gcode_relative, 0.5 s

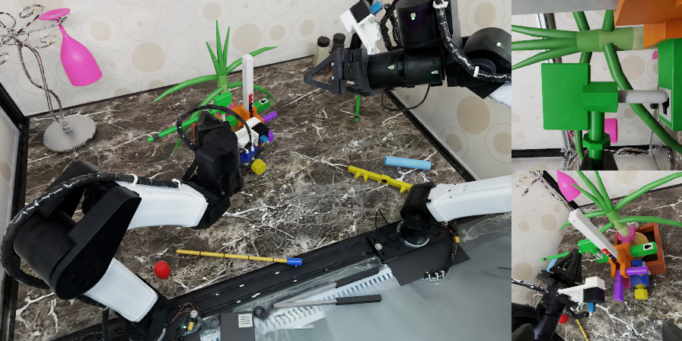R 206 -124 348, 64 62 -45, 36 -76 -54, 94. L 314 82 227, 100 -3 0, 0 6 -100, 9. Camera -237 166 730, 59 -21 -78, -34 -94 0

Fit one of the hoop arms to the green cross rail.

T1 G91 G1 X0.0 Y0.0 Z0.0 A0.0 B0.0 C0.0 S94.6
T2 G91 G1 X-0.3 Y0.2 Z-0.2 A0.1 B0.0 C0.1 S0.0
